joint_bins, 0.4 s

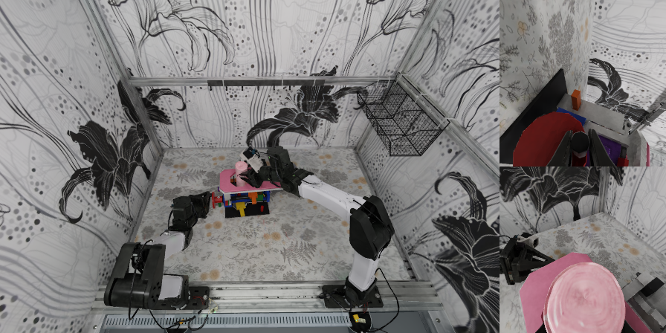R joints 37 107 85 -6 -25 -7, 389 83 239, 39 82 -42, 89 -45 -7, 40. L joints -4 77 19 35 15 -95, 358 240 120, 88 -32 -36, 39 3 92, 14. Camera -129 58 895, 64 0 -77, -1 -100 -1

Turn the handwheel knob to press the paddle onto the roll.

128 128 128 128 128 128 0 129 152 130 152 127 128 0
